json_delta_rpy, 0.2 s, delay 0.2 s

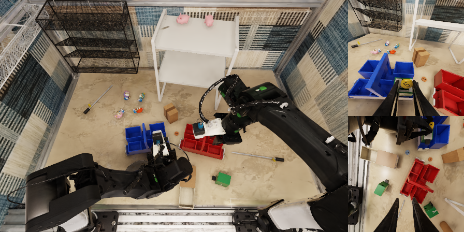R 248 -133 176, -5 33 -94, 99 17 1, 28. L 277 61 97, 95 15 -28, 18 -98 6, 23. Camera -2 0 744, 52 1 -86, 0 -100 -1

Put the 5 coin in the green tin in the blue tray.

{"left": {"position": {"x": 0.1, "y": 0.0, "z": -0.9}, "rotation": {"roll": 0.0, "pitch": 0.0, "yaw": -0.2}, "grip": 0.18}}
